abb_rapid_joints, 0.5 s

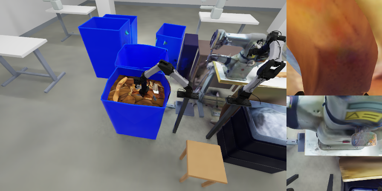R joints -14 76 100 -84 -6 -13, 278 -276 314, 50 0 -87, 1 -100 1, 92. L joints 87 142 98 -47 -1 17, 17 668 -93, -2 -3 -100, 94 -35 -1, 63. Camera -918 494 951, 65 13 -74, 19 -98 -1
T_ROB_R: MoveAbsJ [-13.8,76.1,99.6,-83.7,-6.2,-12.7], vmax, fine, tool0;
T_ROB_R: g_MoveTo 92.0;
T_ROB_L: MoveAbsJ [87.1,142.1,98.4,-47.4,-0.5,17.2], vmax, fine, tool0;
T_ROB_L: g_MoveTo 62.5;

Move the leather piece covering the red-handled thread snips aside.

T_ROB_L: MoveAbsJ [86.7,137.9,100.2,-53.9,0.2,17.0], vmax, fine, tool0;
T_ROB_L: g_MoveTo 57.4;
